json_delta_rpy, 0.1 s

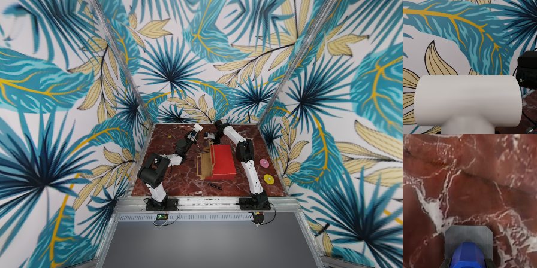R 477 -46 40, 1 44 -90, 100 -3 0, 25. L 441 85 251, 87 -48 15, -41 -85 -32, 35. Camera -105 62 890, 63 -2 -78, -1 -100 2

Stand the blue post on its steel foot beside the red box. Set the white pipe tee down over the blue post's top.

{"right": {"position": {"x": 0.2, "y": -0.3, "z": -2.3}, "rotation": {"roll": -0.1, "pitch": -0.1, "yaw": 0.0}, "grip": 0.00}, "left": {"grip": 0.00}}
